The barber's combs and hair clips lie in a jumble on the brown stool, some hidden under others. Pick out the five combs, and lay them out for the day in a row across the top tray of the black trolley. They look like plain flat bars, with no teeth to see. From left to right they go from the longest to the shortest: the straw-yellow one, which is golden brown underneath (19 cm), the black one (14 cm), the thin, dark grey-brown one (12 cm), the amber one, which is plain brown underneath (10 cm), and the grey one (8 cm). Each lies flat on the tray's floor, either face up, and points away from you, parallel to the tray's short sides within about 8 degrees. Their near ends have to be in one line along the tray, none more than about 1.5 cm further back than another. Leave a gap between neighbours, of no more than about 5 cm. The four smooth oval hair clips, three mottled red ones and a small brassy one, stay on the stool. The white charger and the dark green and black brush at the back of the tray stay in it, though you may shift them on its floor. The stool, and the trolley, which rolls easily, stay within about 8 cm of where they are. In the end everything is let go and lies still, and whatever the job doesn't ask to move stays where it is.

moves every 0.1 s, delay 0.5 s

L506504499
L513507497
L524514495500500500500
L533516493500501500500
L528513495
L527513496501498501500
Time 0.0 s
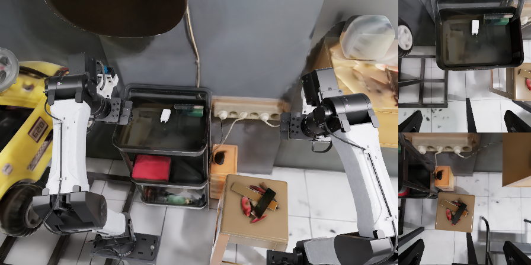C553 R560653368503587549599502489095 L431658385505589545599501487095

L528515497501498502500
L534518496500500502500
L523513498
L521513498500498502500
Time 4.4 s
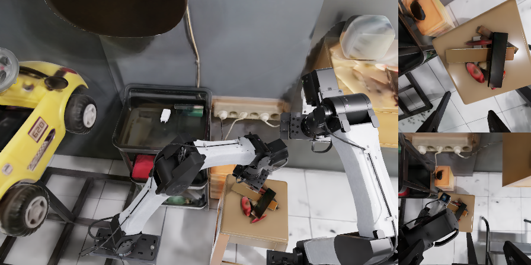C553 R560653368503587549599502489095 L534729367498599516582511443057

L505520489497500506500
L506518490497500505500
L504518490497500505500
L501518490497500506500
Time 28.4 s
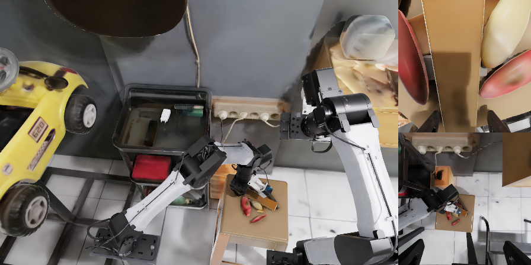C553 R560653368503587549599502489095 L532769380496600496447494415056

L505500503499499497500
L505500502499499497500
L504499502
L502500501
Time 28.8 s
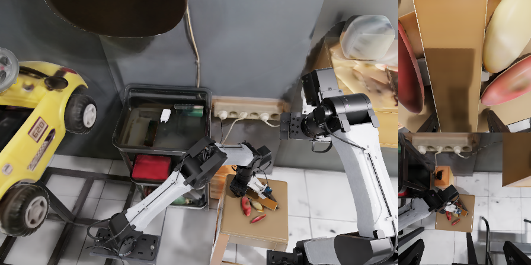C553 R560653368503587549599502489095 L532771380496600496447494415056

L502500501500500499464
L501500501500500499464
L501500500500500500480
L500500500500500500483
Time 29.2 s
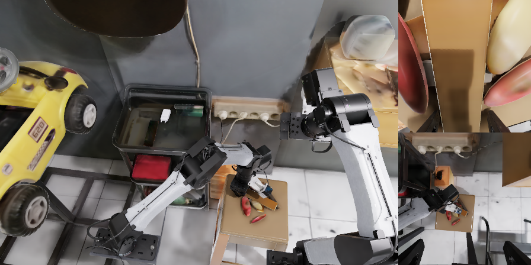C553 R560653368503587549599502489095 L533771380497600495447495415056

L499500500500500500483
L499500499500500500483
L499497499
L499494499
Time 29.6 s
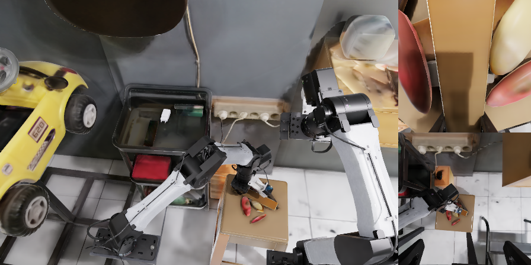C553 R560653368503587549599502489095 L533771381499600495448495415037

L498486499
L498478499
L497465499
L496453499
L495437500
L494426502
L491425501
L487430500
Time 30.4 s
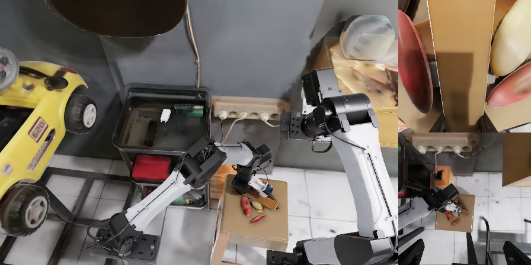C553 R560653368503587549599502489095 L533771381499600495448495415037

L486446497
L486459495
L488474494
L492480494
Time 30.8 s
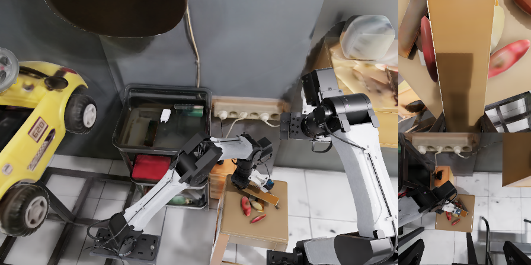C553 R560653368503587549599502489095 L532758381499600495448495415037

L495482496
L496482497
L497482498
L497482498
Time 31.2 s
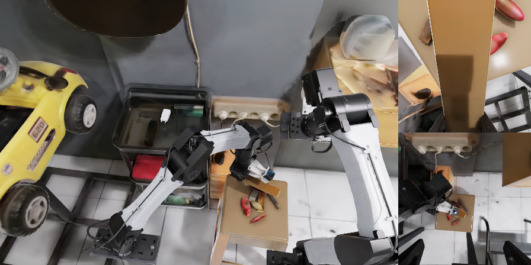C553 R560653368503587549599502489095 L530744382500600495448496415037

L499483499
L500488500
L500496499
L499502499
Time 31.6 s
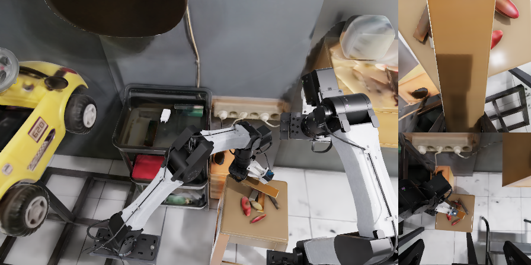C553 R560653368503587549599502489095 L529744381498600494448494415037

L499504499
L499504499
L499503499
L500503500
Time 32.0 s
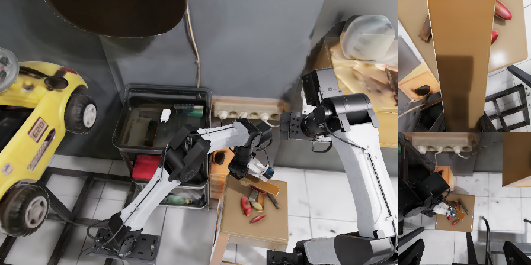C553 R560653368503587549599502489095 L529739381500600495448496415037

L501502500
L501502500
L501502500
L501502501
L501502500
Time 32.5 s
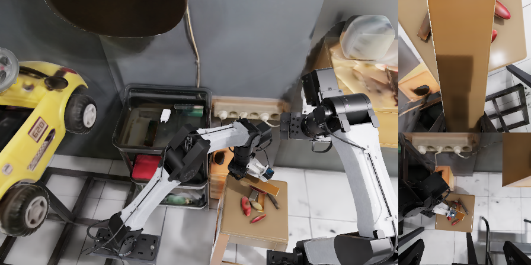C553 R560653368503587549599502489095 L529739381499600495448495415037

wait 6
L499492501
L497483502500499500490
L493463503500493501490
L489444504501487501490
L481437508501479500490
L473434509502474500490
L466442511502471500490
L462452511501470501490
L457465510500469502490
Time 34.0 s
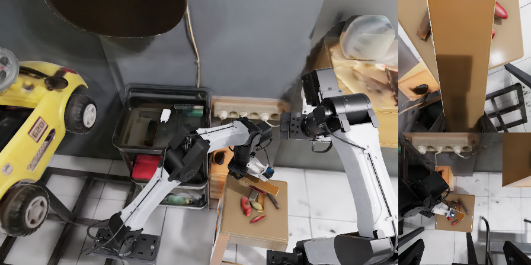C553 R560653368503587549599502489095 L528737381498600494449494414037

L455473509499469503490
L467481505500478503490
L468481506501478502490
L465481508502477501490
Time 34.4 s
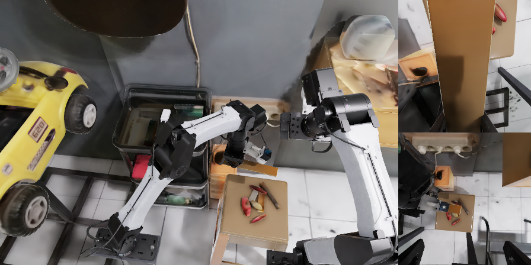C553 R560653368503587549599502489095 L522720385501600496470497405037

L471483506502482501490
L468481511503480500490
L465482514504477501490
L472486508503482501490
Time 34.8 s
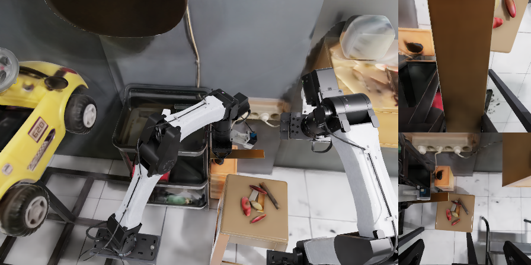C553 R560653368503587549599502489095 L509714389500600495497495400037

L468487511504480501490
L465487513504478501490
L472489510504482501490
L468488514505480501490
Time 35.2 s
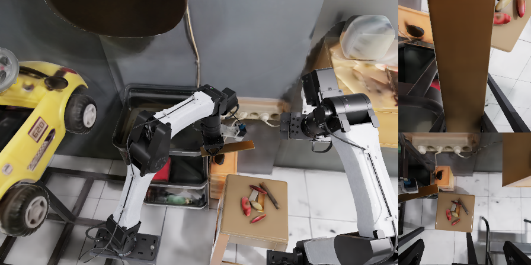C553 R560653368503587549599502489095 L501711390499600494516494401037

L465488515505478501490
L472490511504482501490
L468490513505480501490
L465491514505478501490
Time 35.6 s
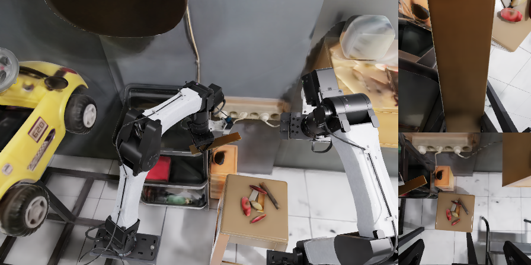C553 R560653368503587549599502489095 L491710393499600493535494407037

L472491511504482501490
L468491514505480501490
L465491515505478502490
L472491511505482502490
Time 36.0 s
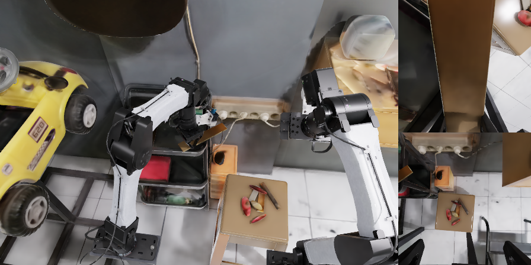C553 R560653368503587549599502489095 L481709396499600494553495415037

L467491512505480502490
L464491513505478502490
L471492510504482502490
L467491513504480502490
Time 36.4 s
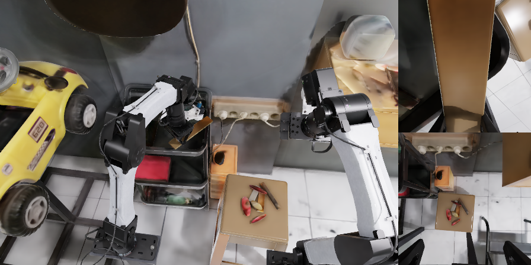C553 R560653368503587549599502489095 L472709399500600494568496427037

L464492514504478502490
L472492511504482502490
L468491514505480502490
L465491516505478503490
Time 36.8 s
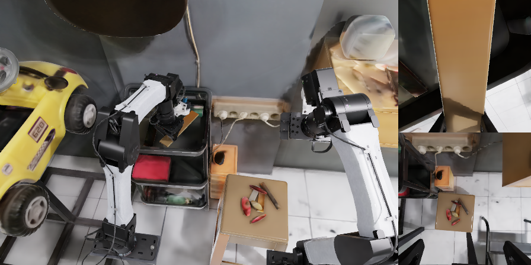C553 R560653368503587549599502489095 L462708403499600495581497442037

L472491514505483502490
L468494517505483502490
L464498517503484503490
L460500520503484503490
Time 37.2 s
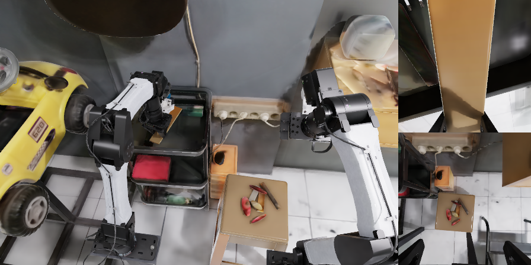C553 R560653368503587549599502489095 L453708405500600495591498459037

L457510520502487503490
L459520517501492503490
L461526516501495503490
L473520514502498503490
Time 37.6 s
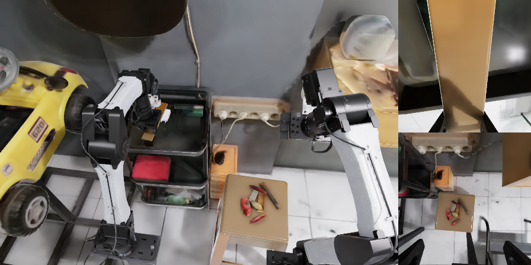C553 R560653368503587549599502489095 L444707408501600497597499476037

L480524511502500503490
L486527509502502503490
L487532507501502503490
L490529505500501503490
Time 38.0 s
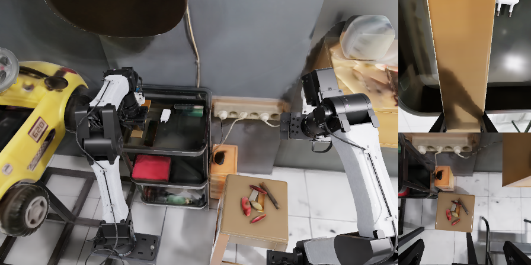C553 R560653368503587549599502489095 L432710413501600497599499489037

L491525504
L491520504501500503490
L492519503501500503490
L493519502
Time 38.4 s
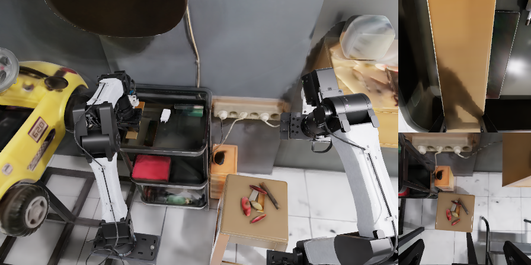C553 R560653368503587549599502489095 L426717415501600499600499491037

L493518500
L493514500
L493512500
L493513500
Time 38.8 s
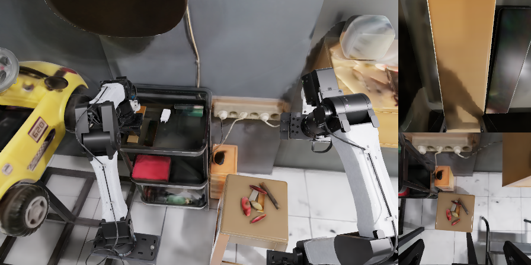C553 R560653368503587549599502489095 L426723416501600499600499490037

L493515499
L493515499
L493512499
L493508499
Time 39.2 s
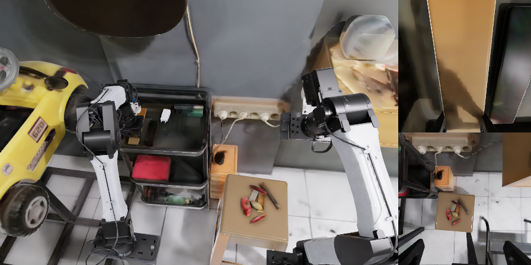C553 R560653368503587549599502489095 L425727417501600499600499490037

L493506498
L493506498
L494505498
L496504499
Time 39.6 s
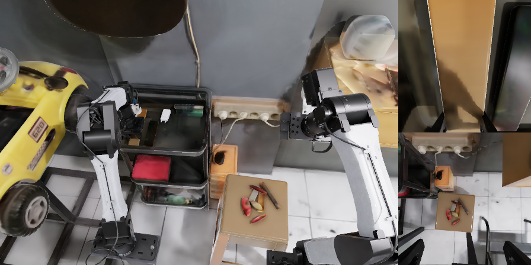C553 R560653368503587549599502489095 L425729417500600499600499490037

L499502499
hold
hold
hold
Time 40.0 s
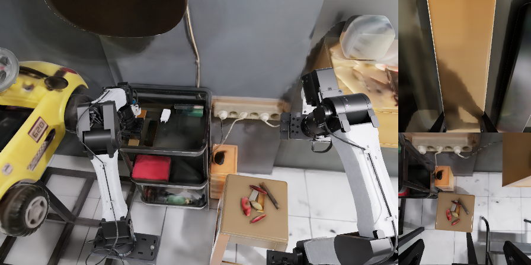C553 R560653368503587549599502489095 L424730417499600499600501490037

hold
L501500500500501500514
L501500500500501500514
L501500500500500500512
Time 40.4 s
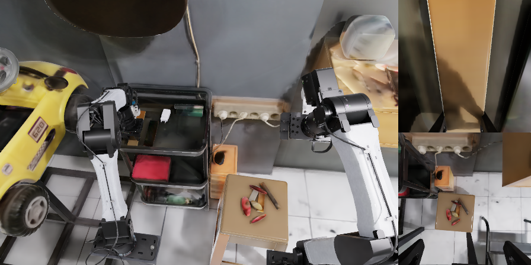C553 R560653368503587549599502489095 L423731416498600499600502490037

hold
hold
hold
L500492500
L500484500
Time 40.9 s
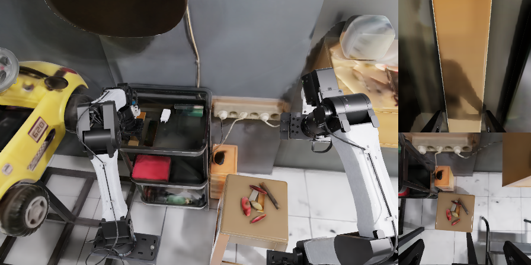C553 R560653368503587549599502489095 L423731416498600499599502490050

L502466499
L504448499
L517435496
L531427489
L543438483502498499500
L548453481501496499500
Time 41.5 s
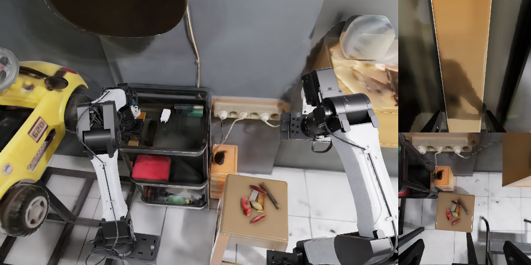C553 R560653368503587549599502489095 L423730416498600497599502490050

L545468480500493499500
L530479484500492499500
L530483485500490498500
L534484484501488498500
